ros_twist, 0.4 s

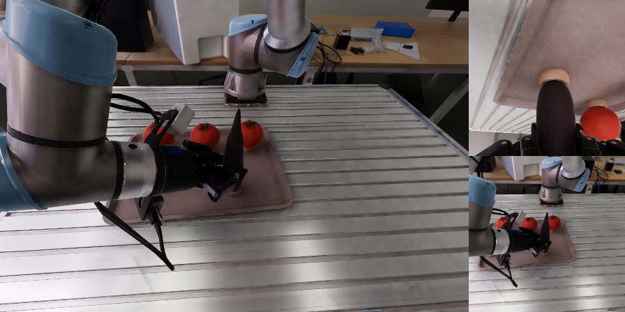R 424 -66 60, -44 75 -50, -87 -50 1, 41. Camera 690 -90 369, -69 6 -72, 6 100 3

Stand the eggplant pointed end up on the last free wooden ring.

twist: {linear: {x: 0.000, y: 0.000, z: -0.003}, angular: {x: 0.03, y: 0.00, z: 0.00}}
gripper: {position: 0.072}
